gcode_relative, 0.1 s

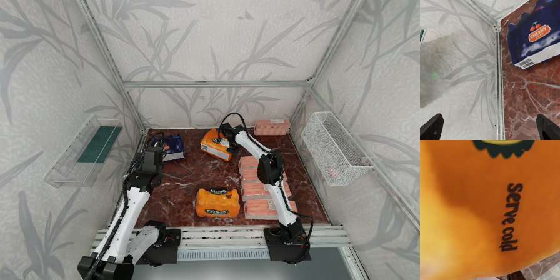R 471 -109 84, 27 -23 -94, 82 -46 35, 33. L 284 356 275, 70 49 -52, 1 -73 -69, 92. Camera -116 57 901, 64 0 -77, -1 -100 -1

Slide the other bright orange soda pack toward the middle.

T1 G91 G1 X-3.0 Y-20.2 Z15.5 A-2.3 B-0.1 C-1.3 S33.4
T2 G91 G1 X0.0 Y0.0 Z0.0 A0.0 B0.0 C0.0 S92.8
